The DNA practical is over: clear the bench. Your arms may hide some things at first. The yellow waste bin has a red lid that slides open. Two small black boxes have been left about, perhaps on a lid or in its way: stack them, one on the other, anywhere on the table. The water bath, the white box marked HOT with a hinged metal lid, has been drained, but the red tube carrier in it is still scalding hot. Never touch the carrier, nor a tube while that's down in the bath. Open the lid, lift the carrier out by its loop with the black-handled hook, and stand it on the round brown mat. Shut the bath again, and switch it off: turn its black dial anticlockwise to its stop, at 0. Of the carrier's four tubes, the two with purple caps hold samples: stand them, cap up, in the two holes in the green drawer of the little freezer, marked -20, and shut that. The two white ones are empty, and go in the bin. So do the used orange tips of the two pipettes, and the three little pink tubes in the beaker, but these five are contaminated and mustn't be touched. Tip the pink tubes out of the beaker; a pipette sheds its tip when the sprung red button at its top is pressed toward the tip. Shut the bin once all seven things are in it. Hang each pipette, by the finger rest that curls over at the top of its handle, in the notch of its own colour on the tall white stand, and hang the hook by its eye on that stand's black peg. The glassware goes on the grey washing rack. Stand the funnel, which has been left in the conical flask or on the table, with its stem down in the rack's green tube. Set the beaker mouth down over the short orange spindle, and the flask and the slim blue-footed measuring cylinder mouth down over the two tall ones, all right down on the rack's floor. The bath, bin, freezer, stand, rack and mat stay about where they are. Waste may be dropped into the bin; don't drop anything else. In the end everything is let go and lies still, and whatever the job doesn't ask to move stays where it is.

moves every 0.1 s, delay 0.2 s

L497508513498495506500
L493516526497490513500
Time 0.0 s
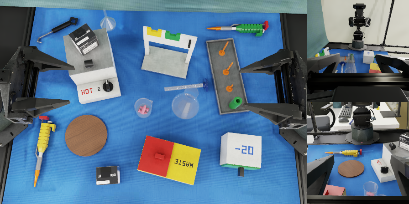C574 R543625296400497502501504600067 L457631300600504498502506600068

L495512524497491510500
L493508526497490510500
L490507527497489512500
L489511535497486515500
L490514537497485516500
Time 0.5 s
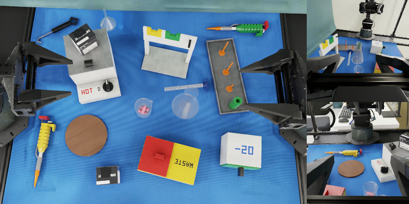C574 R543625296400497502501504600067 L454638308597521508490509599068

L492516537497485515500
L493520537496484516500
L496511525498489510500
L496511525499490510500
L496513530499489511500
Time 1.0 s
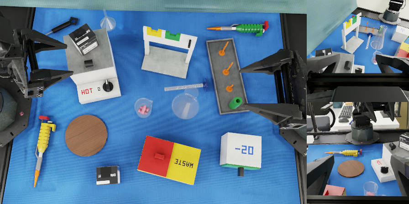C574 R543625296400497502501504600067 L449647323586544526466509594068

L497510527499490509500
L495509527499489509500
L494509525499490509500
L493508526499490509500
L495503520500493505500
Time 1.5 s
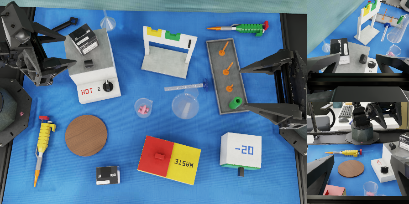C574 R543625296400497502501504600067 L447655332573558536452505588068

L499502516499494504500
L502503514499495504500
L503504514499495504500
L503502513499496503500
L503500512500497503500
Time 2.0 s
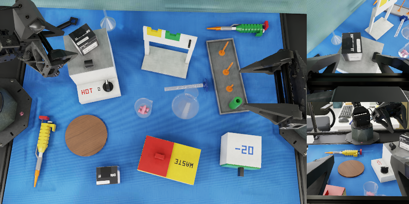C574 R543625296400497502501504600067 L446659338563566541444502583068

L502500512500497502500
L502500511500497502500
L502499511500496502500
L502498509500497501500
L502496507
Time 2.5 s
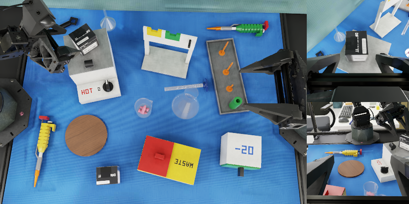C574 R543625296400497502501504600067 L446663342557571542441501580068

L502494506
L502493505
L502493504
L502493504
L502493504
L501495503
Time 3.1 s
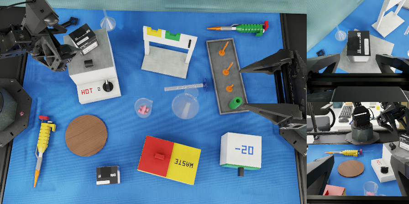C574 R543625296400497502501504600067 L446663343555572542439500579068

L500497502
L500498501
hold
hold
hold
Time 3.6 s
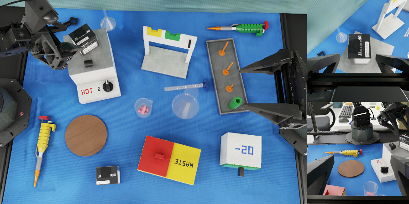C574 R543625296400497502501504600067 L447662344556571543439500579068

L504504503
L508507506500499500500
L510510508
L509510507
L507509506
L504506504
L504505503
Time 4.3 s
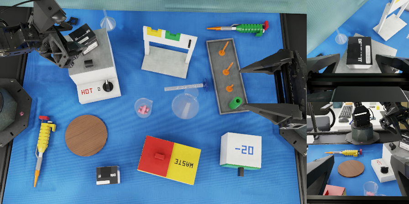C574 R543625296400497502501504600067 L450665346555571543439500579068

L504505503
L505505504
L505506504
L503505503
L502503502
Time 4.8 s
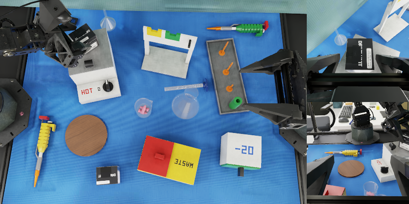C574 R543625296400497502501504600067 L452667347555571543439500579068

hold
hold
hold
hold
L500500500499500500460
L500500500500500500460
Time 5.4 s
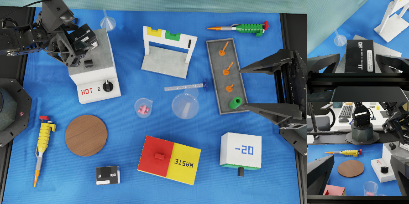C574 R543625296400497502501504600067 L452668348555571543438500579068

L500500500500500500460
L499501499500500501460
L499501499500500501460
L500501499500500500460
L500491499
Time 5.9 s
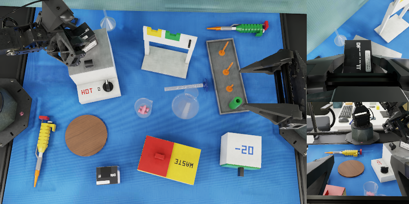C574 R543625296400497502501504600067 L452668348555571544438500578041

L500481499
L503467494501501499490
L505460489502502499490
L510469475501505500490
L514481465500507500490
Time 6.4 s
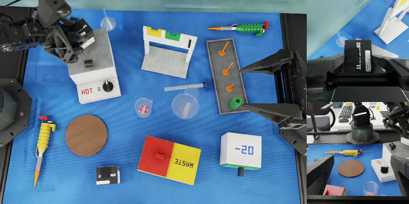C574 R543625296400497502501504600067 L452662348554572544438499578041

L516489459500508501490
L511492472500506500490
L509496473501507500490
L509499470500507500490
L513501460499509501490
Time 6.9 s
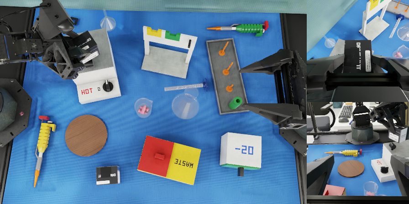C574 R543625296400497502501504600067 L457656334557572538445500583041

L509501469500507501490
L509503471500507501490
L510505469500507501490
L512507461500509501490
L509504470501507500490
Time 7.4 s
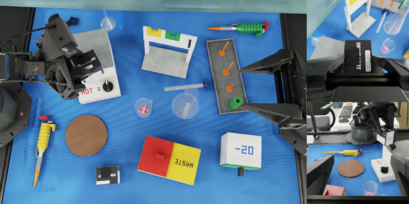C574 R543625296400497502501504600067 L460657321560574531453501588041

L508504471501507500490
L508506468501507500490
L510509460501509500490
L507505470501507500490
L506506471501507500490
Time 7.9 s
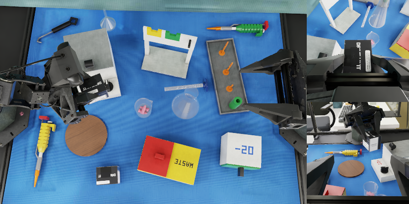C574 R543625296400497502501504600067 L463661306562574525462501593041

L507507469501506500490
L508509460501508500490
L505505470501507499490
L505504470501507499490
L506505467501507498490
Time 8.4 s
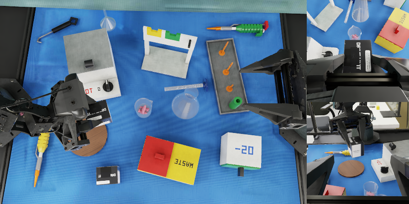C574 R543625296400497502501504600067 L466665292564575518471501596041

L506507459501508498490
L504504469502507498490
L504503469502507498490
L505503466501507497490
L505504461501508497490
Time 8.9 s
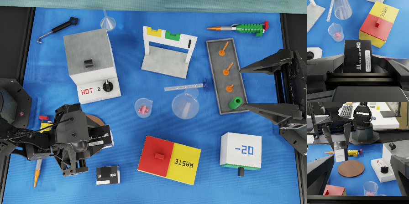C574 R543625296400497502501504600067 L467668278566574512480501598041

L503503469501507497490
L502506477501505498490
L502508482501504498490
L502509484501504499490
L501507485501504499490
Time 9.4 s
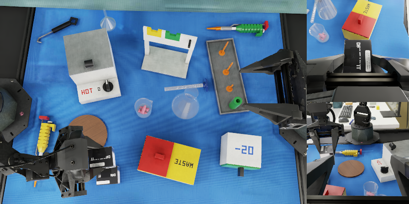C574 R543625296400497502501504600067 L468671266569572507488501599041

L501506489501503499490
L501503490501503498490
L501502492501503498490
L500502492501503499490
L500502492501503499490
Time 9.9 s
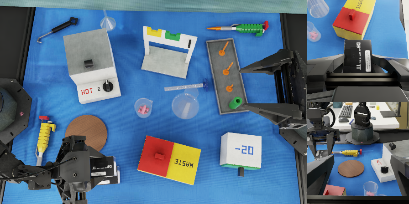C574 R543625296400497502501504600067 L469676261569572505492501600041

L500501492
L500500494
L500498496
L500497498
L500496498
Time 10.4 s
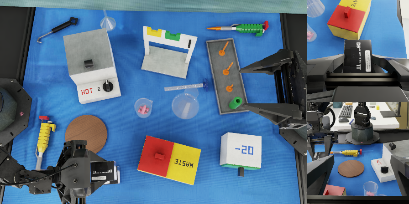C574 R543625296400497502501504600067 L469678259569572504494500600041

L500496498
L500496498
L500497499
L500498500
L500498500
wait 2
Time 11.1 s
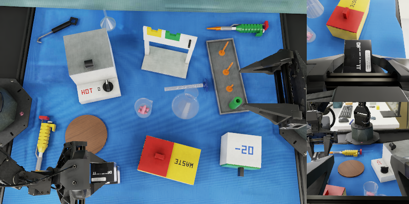C574 R543625296400497502501504600067 L469677258570572504495500600041

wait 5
L501504500
L500508498
L500511498
L499511499
L498512500501501501490
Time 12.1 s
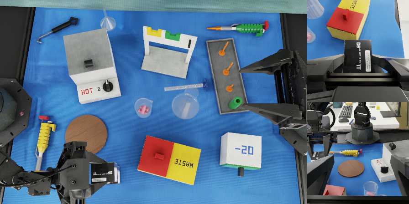C574 R543625296400497502501504600067 L469677258571571503494501600041

L498513500
L497515501
L497516502
L496513502
L496510503
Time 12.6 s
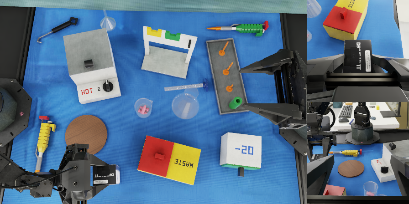C574 R543625296400497502501504600067 L470679257571570502494502600041

L496508503
L496508504
L496508504
L496508504
L498506502
L499504502
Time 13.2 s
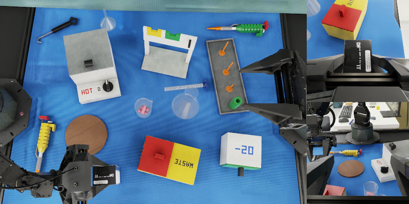C574 R543625296400497502501504600067 L469681257571570502495502600041

L499502501
hold
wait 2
L500500501499500500525
L500500501499500500525
L501500501500500500521
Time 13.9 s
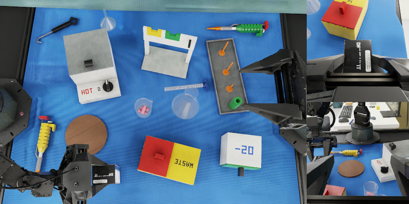C574 R543625296400497502501504600067 L469682257570571503495501600042

hold
hold
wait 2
L492491499
L484482499
L478477498500501501500
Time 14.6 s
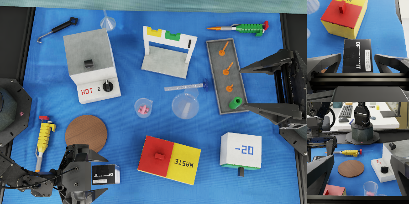C574 R543625296400497502501504600067 L468682257570571503495501600064

L476478496501503503500
L490483500502502506500
L503488502503502508500
L519489504502500509460
L529489508502499509460
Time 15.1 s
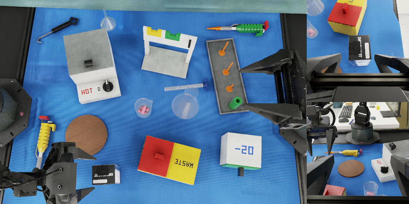C574 R543625296400497502501504600067 L462674258567574504499496600064

L531491509501500510460
L530492507500501510476
L529494507499502510488
L530496507499503511500
L532500510499503511500
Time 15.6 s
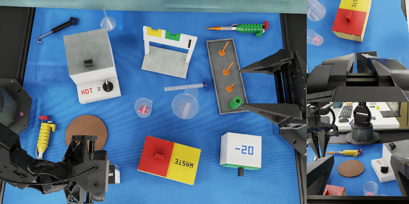C574 R543625296400497502501504600067 L473671262554584507503490599009

L535503512498504511500
L537502513497505511500
L538500515496506511500
L534503513494508511500
L530507512493510511500
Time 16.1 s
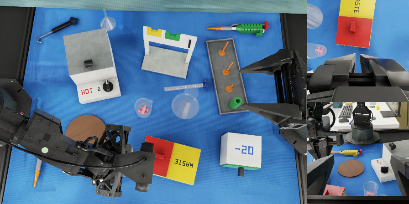C574 R543625296400497502501504600067 L487672267538593504515490598006

L519515506493507508500
L511521501494504504500
L506524496496501501500
L505524495
L510516494
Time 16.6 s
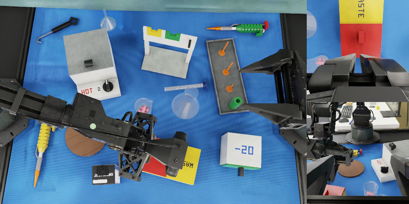C574 R543625296400497502501504600067 L495680272523597495526499596006

L517507493
L524499491
L527495491
L527495491
L526495491
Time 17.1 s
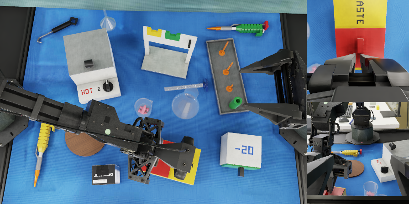C574 R543625296400497502501504600067 L500686270523597494526500596006

L518496493
L517496493
L517496493
L517496493
L512496494
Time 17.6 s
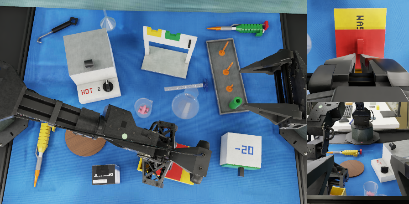C574 R543625296400497502501504600067 L508686268523597494526500596006

L510496495
L511495495
L511496494
L512496494
L512496494
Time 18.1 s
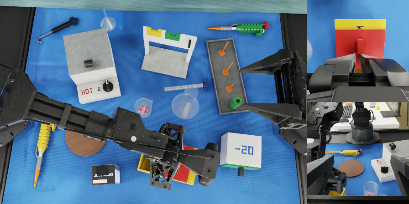C574 R543625296400497502501504600067 L512686267523597494526500596006

L510496495
L507496496
L504495496
L503496496
L503496497
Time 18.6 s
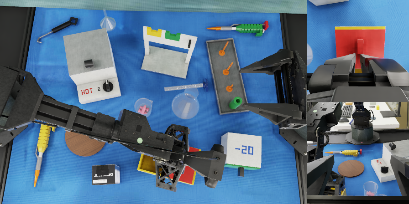C574 R543625296400497502501504600067 L515686266523597494526500596006

L503496497
L503496497
L502497498
L502496499
L501497498
L501497499
L501497500
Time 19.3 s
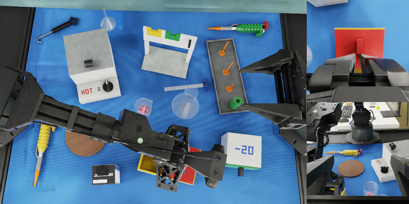C574 R543625296400497502501504600067 L516686266524597493526501597006

L500498500
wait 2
R501482501500500501500 L496486501
R501464502500500502500 L491473502
R504449502501501503500 L490462510500498497500
R506445502502501503500 L490459518500496496500
R508449501 L493470530500495496540
R508455501 L496479540499494495540
R507460500 L498486545499493495535
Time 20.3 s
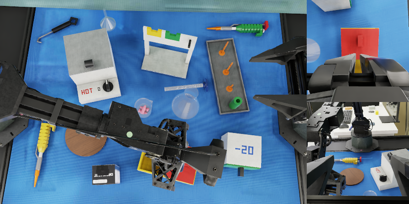C574 R544611296400497502502504600067 L514674268528596493525500597012

R505472500 L499486545500493495517
R503484500 L498485542500494495506
R501491500 L497485540500495494500
R501492500 L497486541499495494500
R501493501 L496487540499494494500
